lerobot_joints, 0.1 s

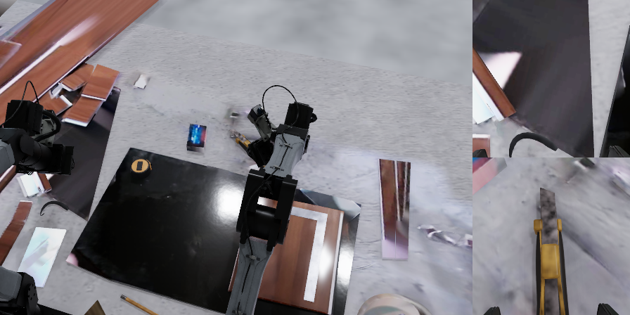R joints -1 146 123 -39 -35 -45, 591 -138 53, 40 57 -71, 81 -59 -2, 65. L joints 13 80 59 -42 -1 0, 327 312 139, 44 13 -89, 25 -97 -1, 82. Camera -194 -309 1035, 59 18 -79, 29 -96 0
{"right_j1.pos": -0.7, "right_j2.pos": 145.7, "right_j3.pos": 123.3, "right_j4.pos": -38.5, "right_j5.pos": -35.3, "right_j6.pos": -44.7, "right_grip.pos": 71, "left_j1.pos": 13.3, "left_j2.pos": 80.1, "left_j3.pos": 59.1, "left_j4.pos": -41.5, "left_j5.pos": -1.3, "left_j6.pos": -0.4, "left_grip.pos": 89}

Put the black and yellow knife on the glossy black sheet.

{"right_j1.pos": 0.5, "right_j2.pos": 150.1, "right_j3.pos": 128.9, "right_j4.pos": -39.8, "right_j5.pos": -35.1, "right_j6.pos": -44.6, "right_grip.pos": 71, "left_j1.pos": 13.3, "left_j2.pos": 80.1, "left_j3.pos": 59.1, "left_j4.pos": -41.5, "left_j5.pos": -1.3, "left_j6.pos": -0.4, "left_grip.pos": 89}
